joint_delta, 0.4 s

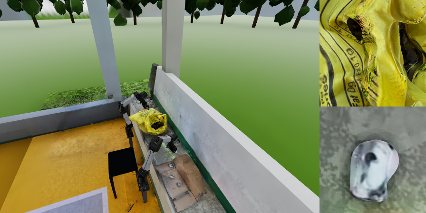R joints 29 125 93 -43 2 15, 413 -133 33, 23 9 -97, 25 -97 -3, 64. L joints 12 76 98 -83 7 12, 280 398 325, 49 -1 -87, -3 -100 -1, 95. Camera -127 -1185 1433, 28 78 -56, 94 -34 0

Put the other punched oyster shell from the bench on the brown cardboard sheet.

R506506507516519516499
